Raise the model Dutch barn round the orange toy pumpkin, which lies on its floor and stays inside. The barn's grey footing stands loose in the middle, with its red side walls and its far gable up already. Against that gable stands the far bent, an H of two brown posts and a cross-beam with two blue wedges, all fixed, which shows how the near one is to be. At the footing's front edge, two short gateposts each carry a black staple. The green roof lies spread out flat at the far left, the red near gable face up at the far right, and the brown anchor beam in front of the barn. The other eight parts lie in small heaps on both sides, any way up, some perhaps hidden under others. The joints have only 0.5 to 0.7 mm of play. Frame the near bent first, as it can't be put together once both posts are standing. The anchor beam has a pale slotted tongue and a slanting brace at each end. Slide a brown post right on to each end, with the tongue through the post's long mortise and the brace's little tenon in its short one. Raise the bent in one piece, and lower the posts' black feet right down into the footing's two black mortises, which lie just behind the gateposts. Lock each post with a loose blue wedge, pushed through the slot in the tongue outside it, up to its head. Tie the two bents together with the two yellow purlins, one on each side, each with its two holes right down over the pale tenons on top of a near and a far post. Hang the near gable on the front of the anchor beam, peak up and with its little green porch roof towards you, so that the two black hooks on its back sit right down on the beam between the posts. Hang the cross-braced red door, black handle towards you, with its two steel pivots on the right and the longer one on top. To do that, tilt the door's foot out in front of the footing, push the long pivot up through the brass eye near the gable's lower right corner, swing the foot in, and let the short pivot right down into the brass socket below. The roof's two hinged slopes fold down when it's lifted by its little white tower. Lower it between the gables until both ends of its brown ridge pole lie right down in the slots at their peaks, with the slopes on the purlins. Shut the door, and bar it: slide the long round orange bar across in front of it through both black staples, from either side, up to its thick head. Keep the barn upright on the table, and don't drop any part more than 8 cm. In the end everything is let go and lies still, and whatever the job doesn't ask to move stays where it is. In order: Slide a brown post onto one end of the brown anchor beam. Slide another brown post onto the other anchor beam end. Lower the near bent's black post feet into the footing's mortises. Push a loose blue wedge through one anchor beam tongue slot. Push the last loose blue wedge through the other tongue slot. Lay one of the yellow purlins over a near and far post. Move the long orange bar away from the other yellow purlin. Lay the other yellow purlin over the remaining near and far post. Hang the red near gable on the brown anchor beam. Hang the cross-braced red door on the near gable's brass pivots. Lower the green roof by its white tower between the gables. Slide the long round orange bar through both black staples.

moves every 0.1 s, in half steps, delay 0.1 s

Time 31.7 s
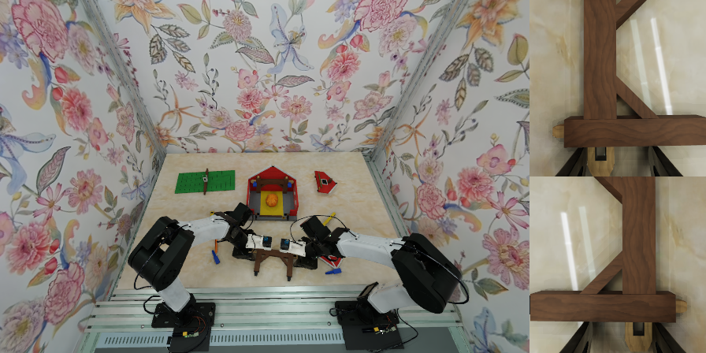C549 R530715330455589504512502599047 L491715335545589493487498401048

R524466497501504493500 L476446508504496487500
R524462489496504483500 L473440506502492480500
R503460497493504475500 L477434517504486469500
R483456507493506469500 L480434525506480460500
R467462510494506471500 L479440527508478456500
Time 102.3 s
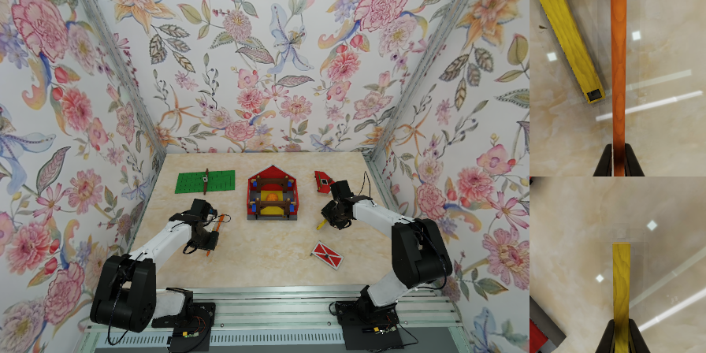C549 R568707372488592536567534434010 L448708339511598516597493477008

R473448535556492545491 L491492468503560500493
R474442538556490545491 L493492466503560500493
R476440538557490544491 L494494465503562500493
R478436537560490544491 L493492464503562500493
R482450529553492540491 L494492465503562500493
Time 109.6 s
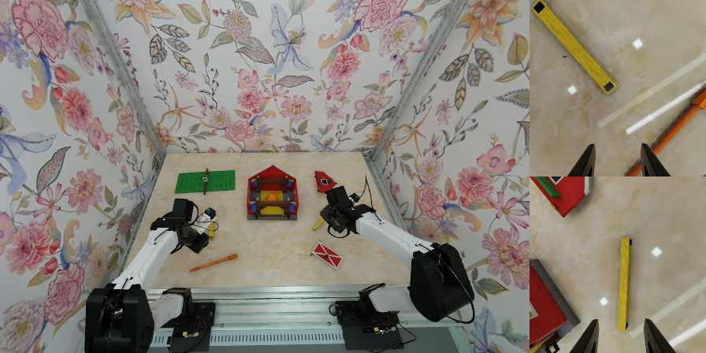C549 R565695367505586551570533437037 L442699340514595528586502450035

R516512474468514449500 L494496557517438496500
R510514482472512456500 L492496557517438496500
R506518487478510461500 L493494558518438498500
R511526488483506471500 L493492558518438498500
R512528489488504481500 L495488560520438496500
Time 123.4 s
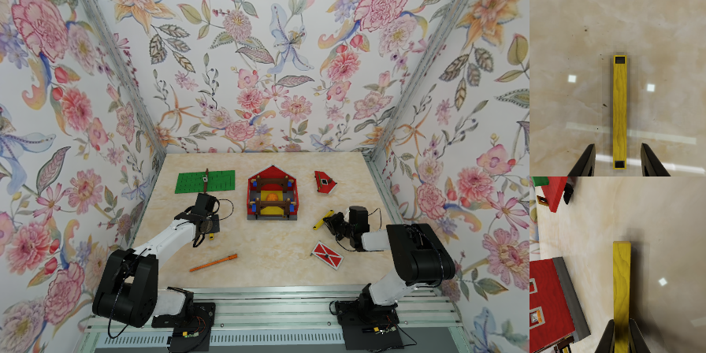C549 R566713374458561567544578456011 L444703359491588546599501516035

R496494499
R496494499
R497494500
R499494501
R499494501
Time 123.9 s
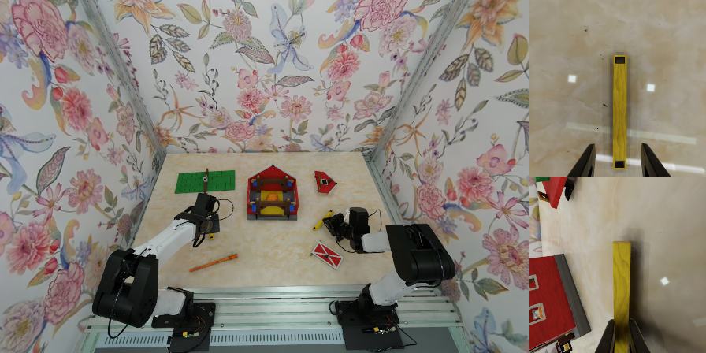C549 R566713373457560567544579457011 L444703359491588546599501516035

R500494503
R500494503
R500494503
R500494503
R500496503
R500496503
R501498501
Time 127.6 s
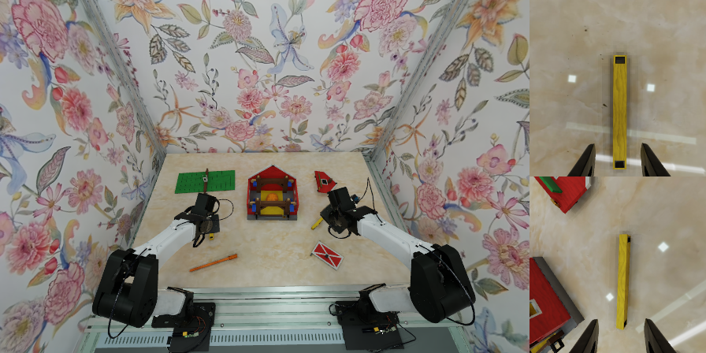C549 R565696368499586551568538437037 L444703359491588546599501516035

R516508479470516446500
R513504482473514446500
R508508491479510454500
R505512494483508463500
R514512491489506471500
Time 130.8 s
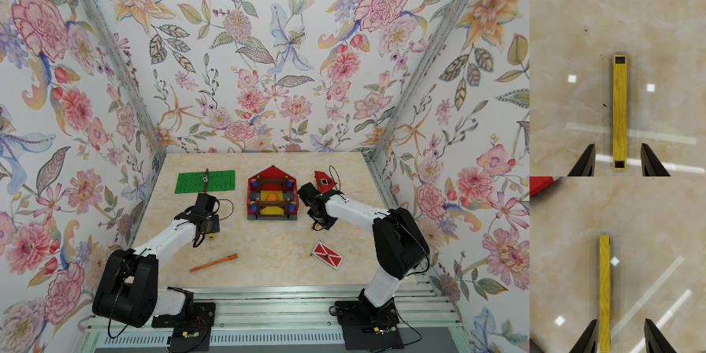C549 R563702368533588533571500430037 L444703359491588546599501516035

R482472508473494530500
R486470512472494531496
R486474509469494531500
R488484511473494530500
R489488512479496527500
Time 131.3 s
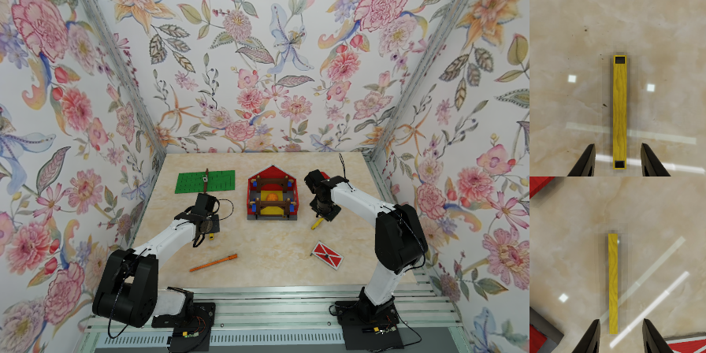C549 R563697372520596521571500430034 L444703359491588546599501516035

R492500512485498519500
R491504513492498515500
R489504512495498512500
R491504510499498510500
R491502513502500510500
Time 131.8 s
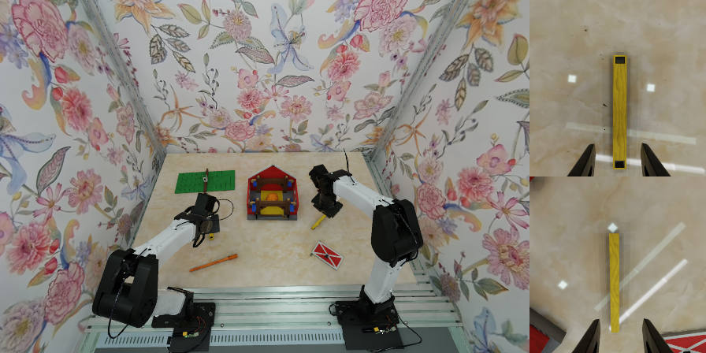C549 R563698373515598513571499430034 L444703359491588546599501516035

R491504513503500508500
R491508510503500508500
R492512509500500508500
R493514505499500507500
R493510505499500507500
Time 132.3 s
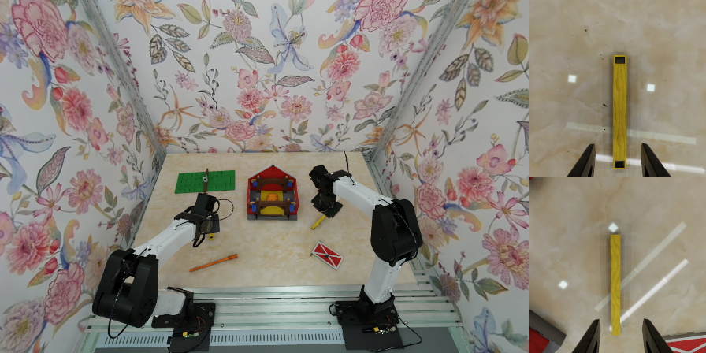C549 R563699374514598513571499430034 L444703359491588546599501516035

R493508505499500507500
R493506505500500508500
R493504505500500508500
R493504505500500508500
R492502506500500508500
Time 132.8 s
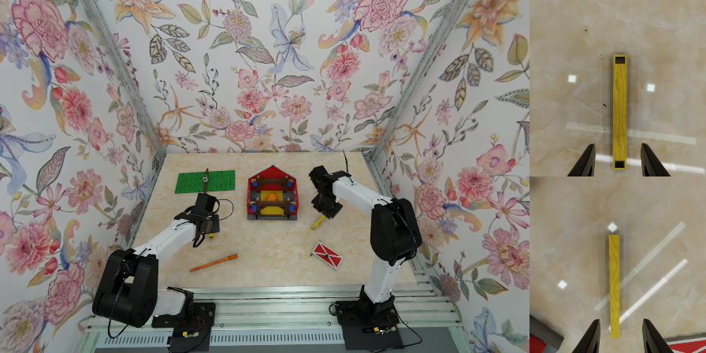C549 R563700374514598513571499430034 L444703359491588546599501516035

R493502505500500506500
R494502503
R496500502
hold
hold
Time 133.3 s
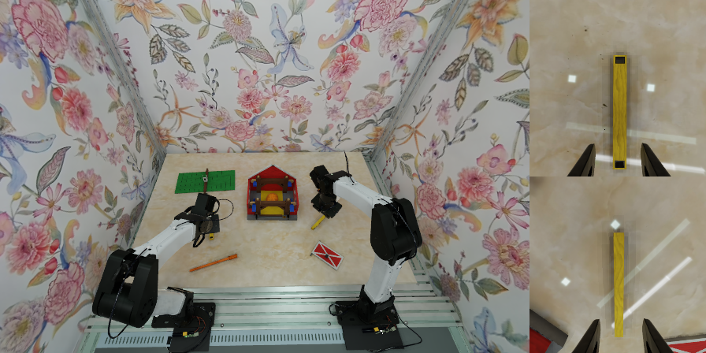C549 R563701374512599513571501430034 L444703359491588546599501516035

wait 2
R499508507503500500500
R498518514506500503500
R499528513
R503538508
R504538504500500500500
R503534503
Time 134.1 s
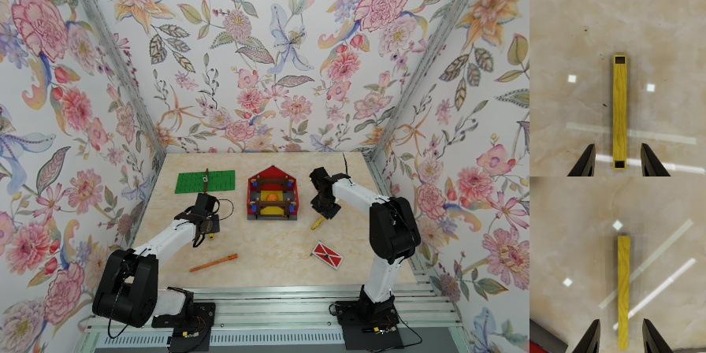C549 R563705375511598514571502430034 L444703359491588546599501516035

R501526501
R503522500
R503520500
R503518500499500499500
R503518500
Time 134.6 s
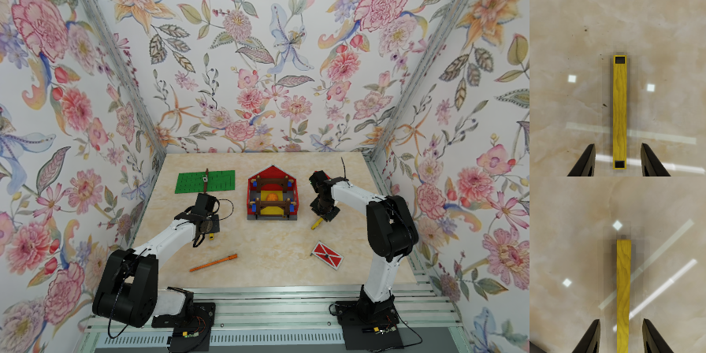C549 R563709376511598514571502430034 L444703359491588546599501516035

R503518500
R504516498
R504516496
R505514494
R504510496
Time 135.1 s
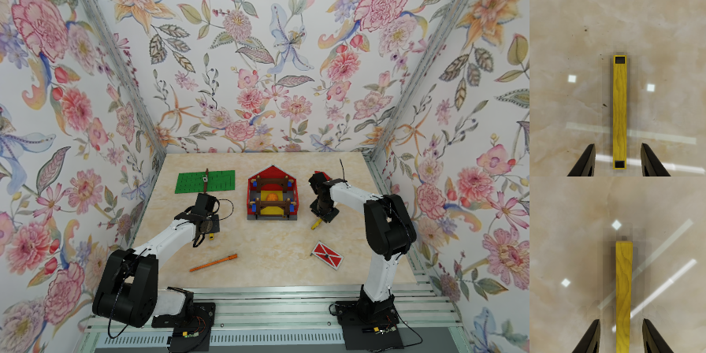C549 R563712376511598513571502430034 L444703359491588546599501516035

R503506497
R503506497
R504506496
R503504497
hold
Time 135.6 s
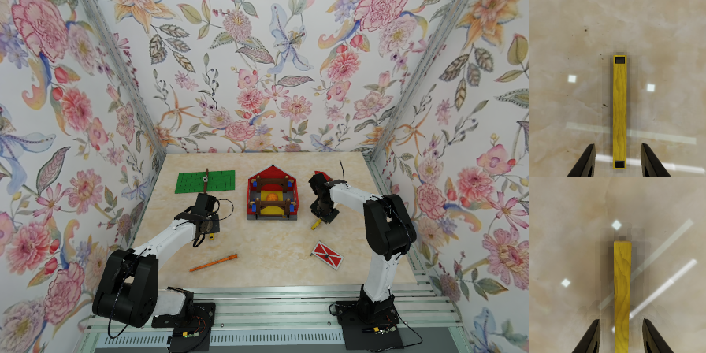C549 R563713375511598514571502430034 L444703359491588546599501516035

hold
hold
hold
R501500499499502499466
R500500500499502499466
R500500500499502499487
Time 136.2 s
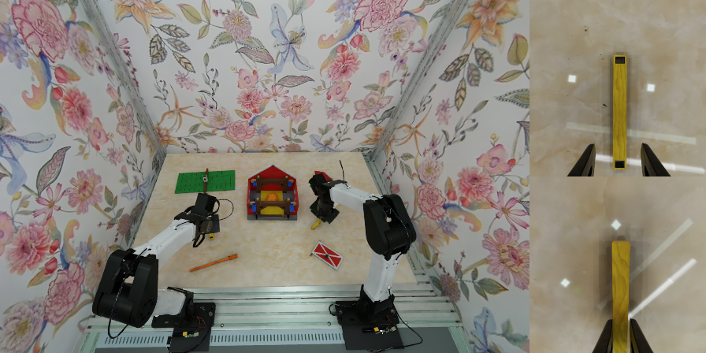C549 R563713375511598513571501430012 L444703359491588546599501516035

R501498501500502500490
R500498503500500500490
R500498503500500500490
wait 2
R501498501
R500498500
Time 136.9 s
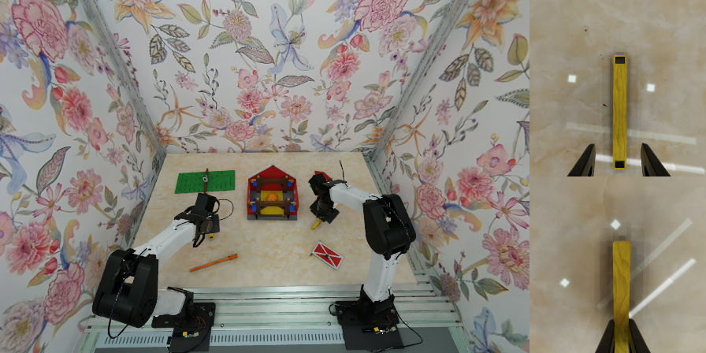C549 R563713375511599513571501430011 L444703359491588546599501516035

R497480506504500501490
R496462513507500504490
R495452512507500504490
R495446509507500504490
R494450503509498508490
R492452500513498512490
R486450509525498523490
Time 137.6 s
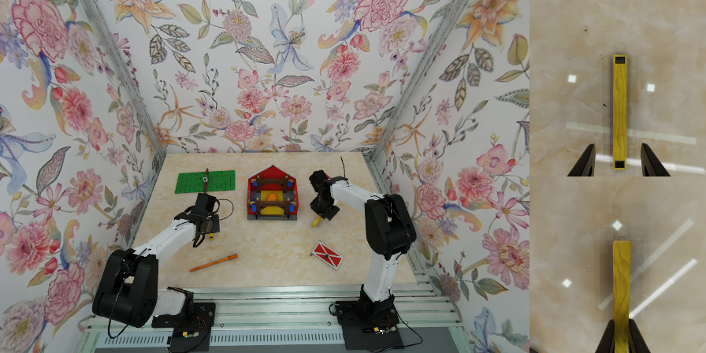C549 R563709377510598514571503429011 L444703359491588546599501516035

R482452516534496531490
R481462518540494536490
R477464525546492539490
R476466524549490541490
R474462525550490543490
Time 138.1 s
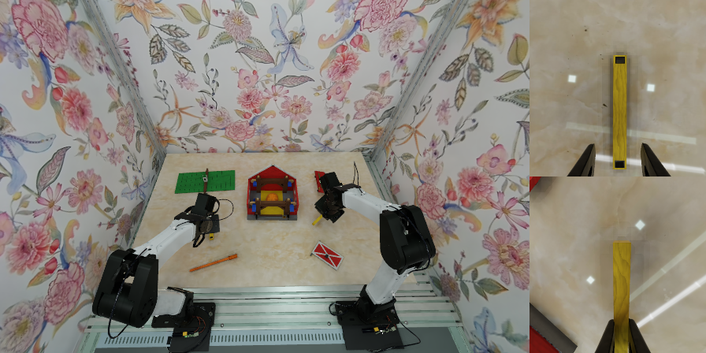C549 R564706376496596529568524430011 L444703359491588546599501516035

R476458527553490543490
R475452528554488541490
R475450528554488541490
R475446528556488542490
R476444527557488541490
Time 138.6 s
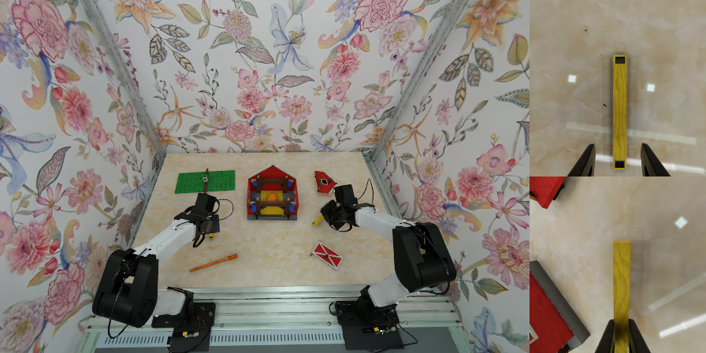C549 R564706376476584548559552438011 L444703359491588546599501516035

R477442525559488540490
R480454522553490537490
R484466518547492534490
R488476513538494526490
R489486509529494521490
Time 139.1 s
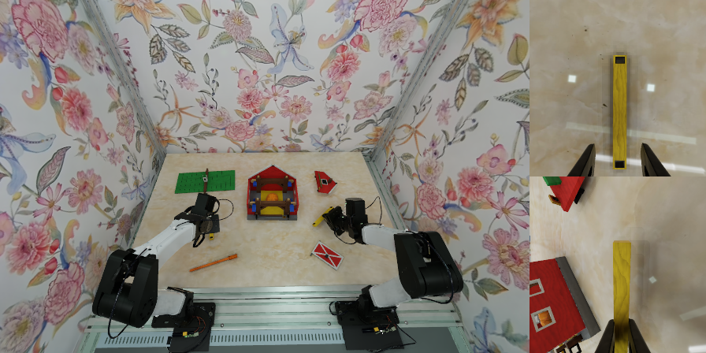C549 R565708375462568563548573451011 L444703359491588546599501516035

R488482511525494514490
R488484508519496512490
R488486508515496508490
R490486505513496506490
R490490502512496505490
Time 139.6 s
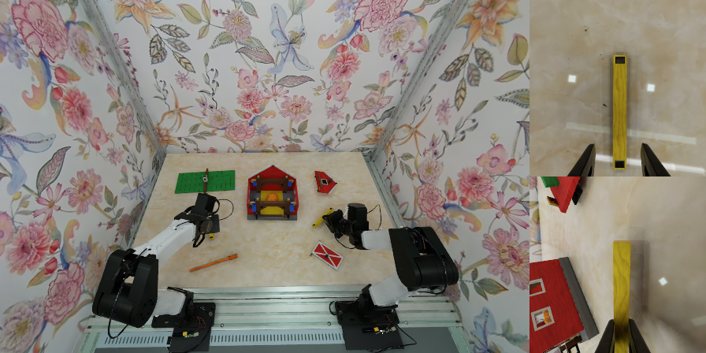C549 R565711375459563566544577454011 L444703359491588546599501516035

R490492502512496505490
R490494502510496504490
R490496502510496504490
R490494502509496505490
R490496499509496505490
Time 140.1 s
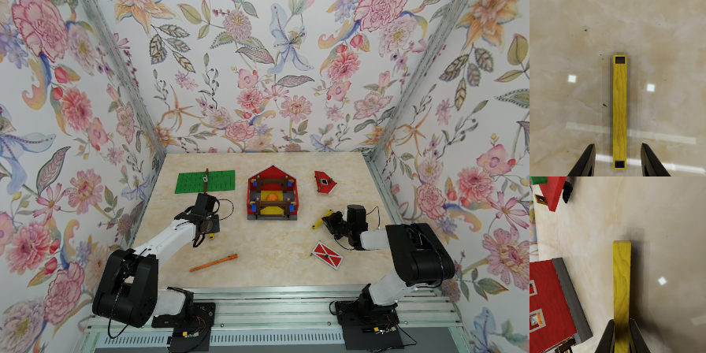C549 R565713375459563566544577454011 L444703359491588546599501516035

R490496496507496504490
R491494495506496505490
R491494495504496504490
R490494493504494504490
R490494493504496504490
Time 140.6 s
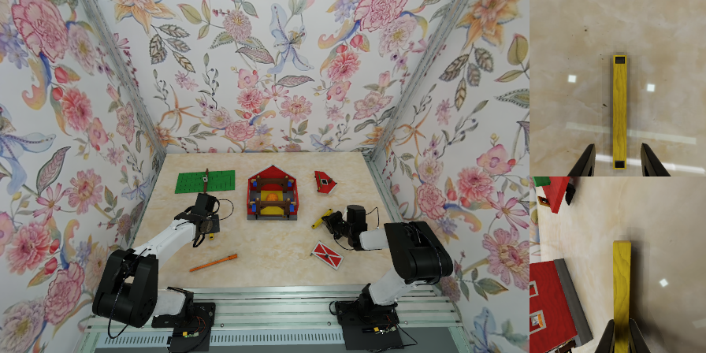C549 R565713375459561567544578455011 L444703359491588546599501516035

R490494493504496504490
R491494495504496504490
R493494496
R494494500
R496494502
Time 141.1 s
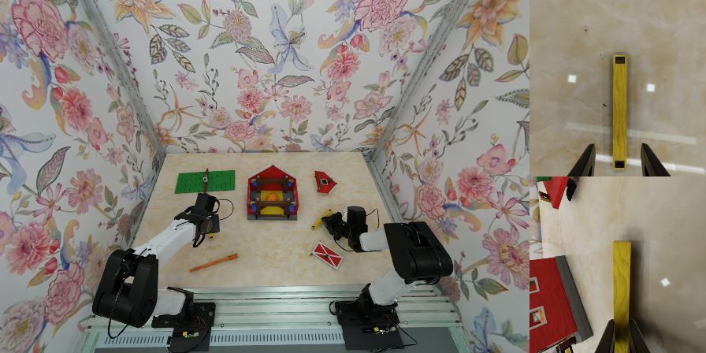C549 R564713374457560568543579457011 L444703359491588546599501516035

R499494501
R500494503
R500496503
R500496503
R500494503
R502496504
R503496503
R500496503
R500496503
hold
R501496501
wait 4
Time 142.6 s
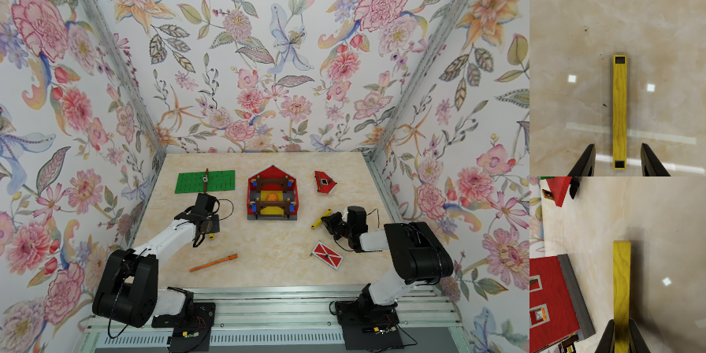C549 R564713375456559568543580458011 L444703359492588546599501516035

hold
hold
R500502500499500499506
hold
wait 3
R500502500500500500514
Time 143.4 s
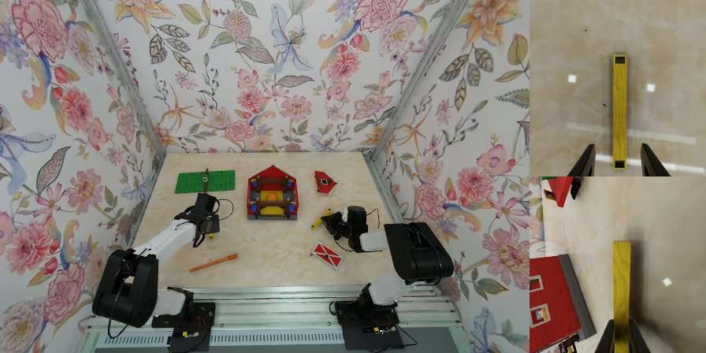C549 R564713375456559568543580458011 L444703359492588546599501516035

hold
R500494500
R500486503503498500492
R501488496500498500492
R504494490499498499495
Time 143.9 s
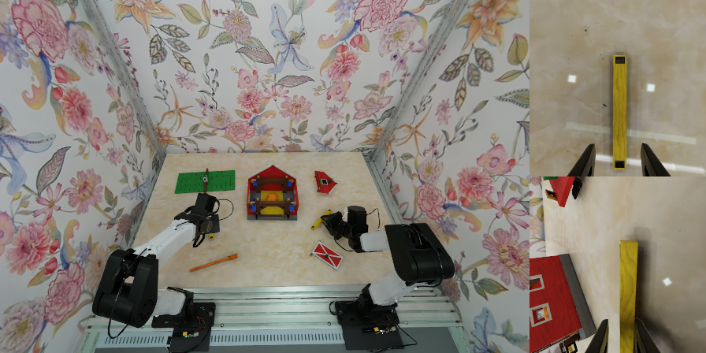C549 R564711374456559568543580458017 L444703359492588546599501516035

R509498475493498499500
R512500463489496498500
R520482456486500495500
R525468455485500492500
R522462458484504482500
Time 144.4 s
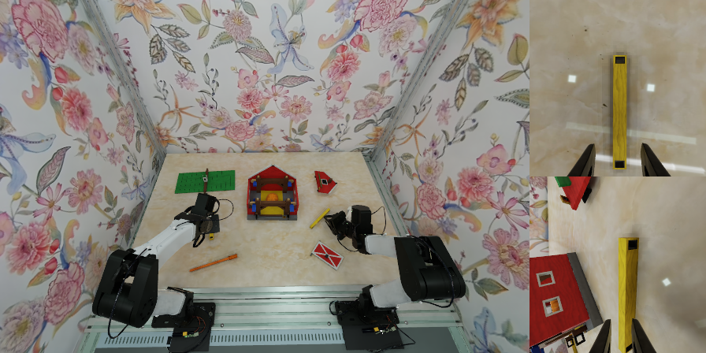C549 R566706371458560568543579457017 L444703359492588546599501516035

R522464466482508473500
R517486478475512462509
R513508482468514455509
R510522482465514449511
R515524484466516448507
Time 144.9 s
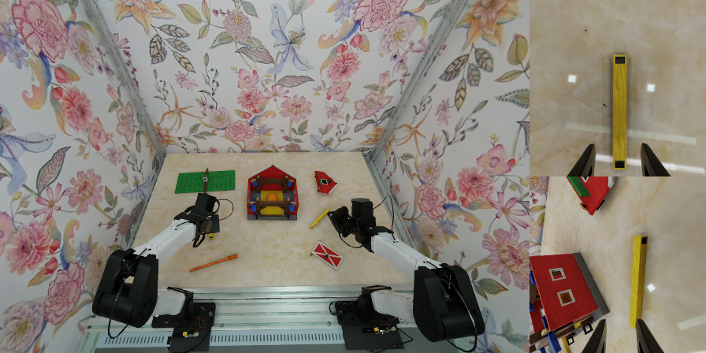C549 R567696369471570565553569451026 L444703359492588546599501516035

R515522484466518448509
R516518482468518449506
R516516482468518449505
R516514479468518449500
R516512479469518448500
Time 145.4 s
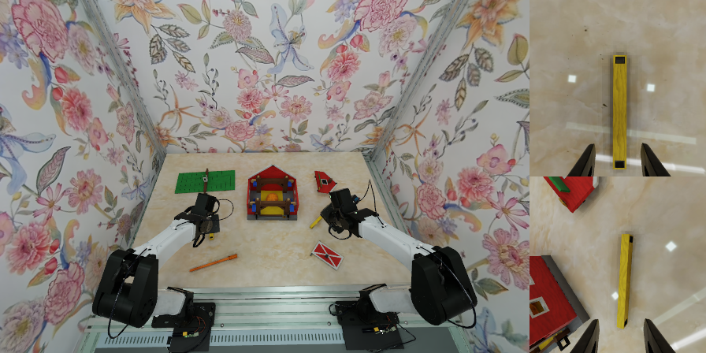C549 R564696369495584554568543440037 L444703359492588546599501516035

R517510478469518448500
R515508481471516449500
R512508484472514450500
R508512491477512457500
R505516494481510464500
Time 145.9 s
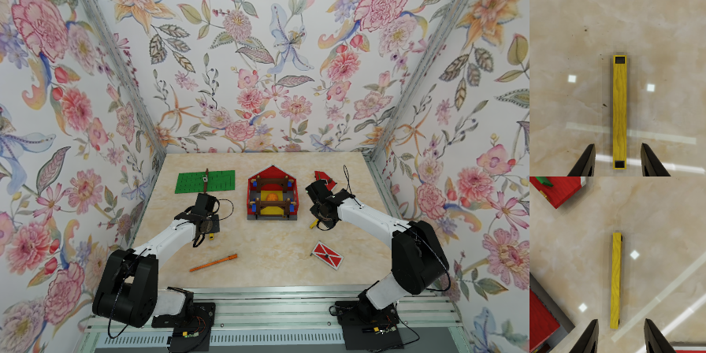C549 R560696369519589541572515432037 L444703359492588546599501516035

R512516492487508472500
R512518495492506482500
R510518498495504488500
R507516501497502489500
R509520502495502490500
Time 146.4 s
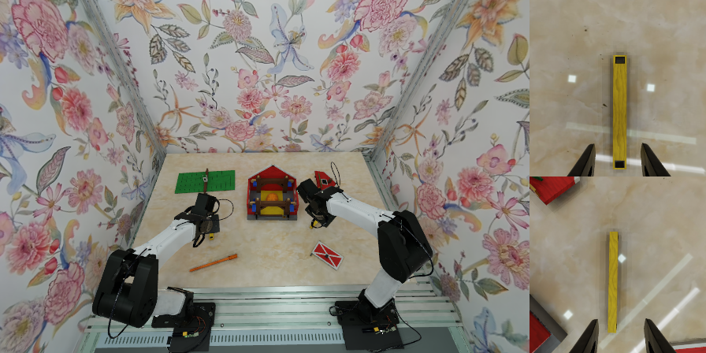C549 R559697369528589536572505431037 L444703359492588546599501516035

R510520507497502492500
R510520507498502493500
R513524504497502492500
R514526499495502490500
R517528493494502489500
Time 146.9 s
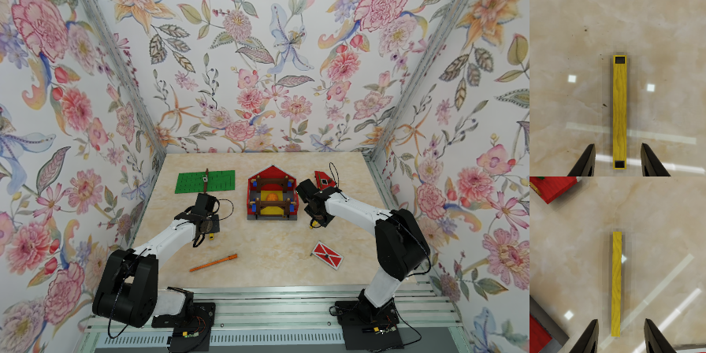C549 R559699371528589537572506431037 L444703359492588546599501516035

R518528492494502489500
R519524491494502489500
R518522492494502489500
R518522492492502488500
R518522492492502488500
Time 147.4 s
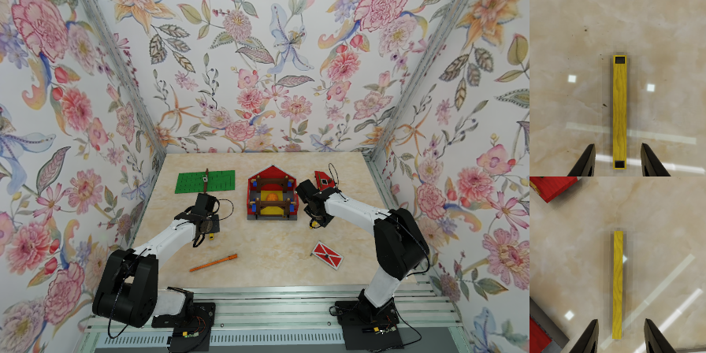C549 R559700371528589537572506431037 L444703359492588546599501516035

R517518491492502490500
R514510491495502493500
R511502494
R507500495
R504500498
